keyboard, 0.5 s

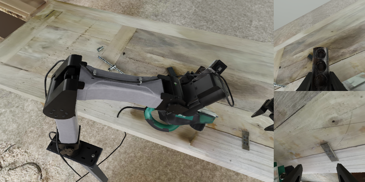R 476 617 297, -25 96 9, 61 23 -76, 61. L 205 471 386, 41 41 82, 74 37 -56, 32. Camera 705, 0 81 58, 100 0 0

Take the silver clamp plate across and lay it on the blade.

R> r14 w6 i3 e8 j3 L> d48 f11 s22 i1 e11 j5 x32
